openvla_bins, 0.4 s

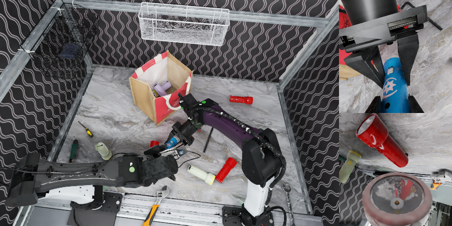R 1 133 799, -67 65 36, 68 73 -4, 33. L -12 145 747, 34 -26 90, 51 86 6, 33. Camera 884, 2 -53 -85

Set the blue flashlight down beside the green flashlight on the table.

128 128 128 128 128 128 33 128 128 128 128 128 129 32
